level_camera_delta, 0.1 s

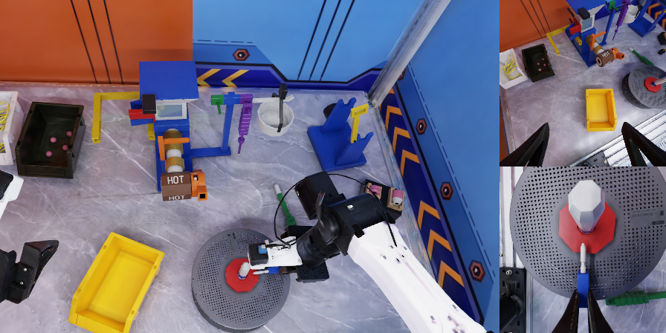R 168 721 202, -31 95 -9, -16 4 99, 11. L -234 507 170, 24 73 64, 94 0 -34, 85. Camera 847, 12 85 51, 99 -14 0

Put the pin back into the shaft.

R493502501502502496489 L500500500500500500501
